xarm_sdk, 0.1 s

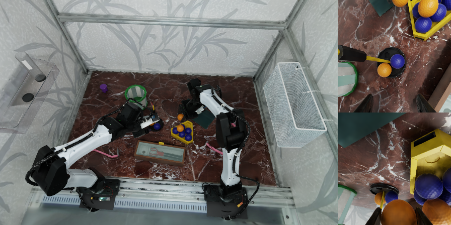R 368 -81 84, -10 48 -87, -90 -41 -12, 38. L 281 92 139, 47 -40 -79, -86 -41 -30, 54. Camera -139 -43 972, 51 3 -86, 6 -100 0
right.set_servo_cartesian([367.8, -81.4, 84.4, -172.1, 28.2, -61.7])
right.set_gripper_position(353)
left.set_servo_cartesian([281.0, 92.4, 138.8, -158.9, -32.5, -76.5])
left.set_gripper_position(500)

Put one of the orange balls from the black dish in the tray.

right.set_servo_cartesian([342.6, -111.6, 97.9, -174.9, 27.3, -66.5])
right.set_gripper_position(304)
left.set_servo_cartesian([276.7, 91.7, 138.1, -158.4, -25.9, -82.5])
left.set_gripper_position(502)
